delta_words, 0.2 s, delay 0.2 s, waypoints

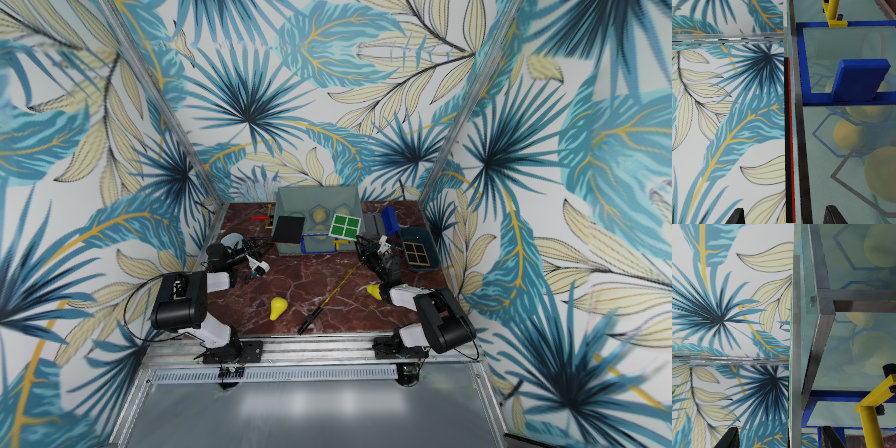R 111 723 467, -54 -1 84, 0 100 1, 43. L -244 728 453, 85 0 53, -1 100 1, 43. Camera 923, 2 80 60, 100 -3 0

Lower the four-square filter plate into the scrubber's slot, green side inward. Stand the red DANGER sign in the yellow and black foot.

R left 8 down 1 away 13 tipaway 0 open 1 L right 14 down 2 away 15 tipaway 0 open 1
